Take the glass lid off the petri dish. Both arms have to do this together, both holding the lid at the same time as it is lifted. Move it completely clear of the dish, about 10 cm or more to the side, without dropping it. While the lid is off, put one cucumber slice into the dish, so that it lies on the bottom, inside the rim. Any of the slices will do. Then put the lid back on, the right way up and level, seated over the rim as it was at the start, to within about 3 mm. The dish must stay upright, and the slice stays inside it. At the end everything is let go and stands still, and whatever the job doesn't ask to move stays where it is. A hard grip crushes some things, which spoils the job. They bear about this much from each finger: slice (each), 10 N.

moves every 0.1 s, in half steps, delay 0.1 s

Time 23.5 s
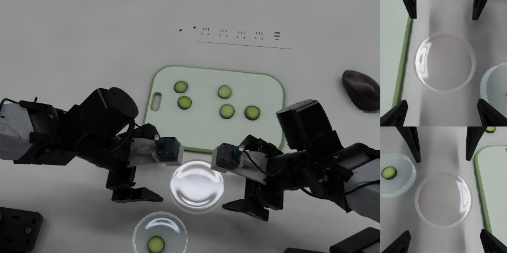C564 R513667306430571510514499599089 L484670311566575494491500400089

R502512498 L517496494499508492500
R502514498 L517496494497508492500
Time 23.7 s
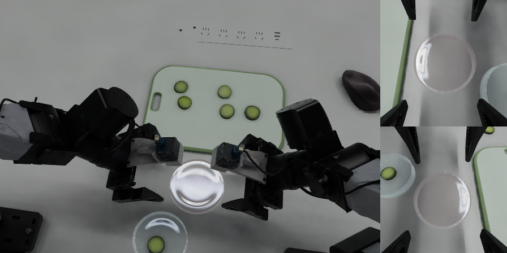C564 R513667306430571511514499599089 L484670311566574493490500400089

R502512498 L515496494497506494500
R500508498 L512496496499504494500
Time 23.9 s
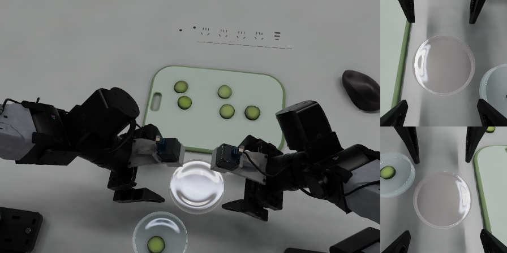C564 R513668306431571511514499599089 L485670310567574492489499401089

L508494501
L506494501
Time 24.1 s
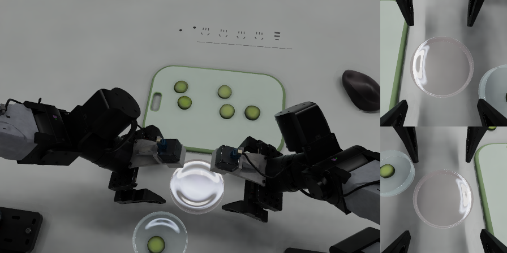C564 R513668306431572511514499599089 L485670310568573491488499401089

L502496502
hold
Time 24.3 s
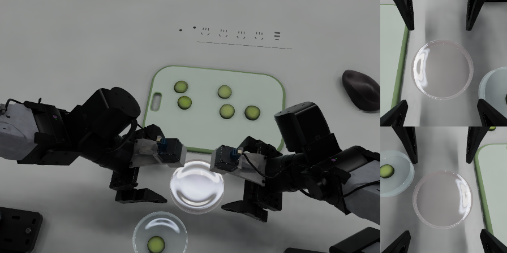C564 R513668306431571511514498599089 L486670310569572491487500401089

hold
R495504507502500502500 L508500501502500498500
R490508515506502503500 L518500502505500491500
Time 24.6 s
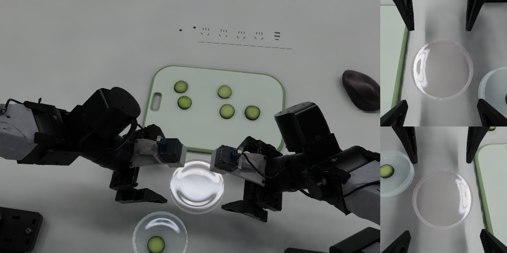C564 R513668306431571511514498599089 L486670310569572491487500401089

R488528514 L520518499505500493500
R487540512 L518534498503500496500
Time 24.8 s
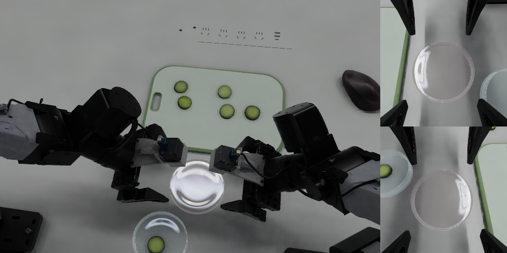C564 R513669307431571511514498599089 L487670310570571491487500401089

R494540503500500500500 L503546492500500502500
R498532500498500498500 L490548487497500506500
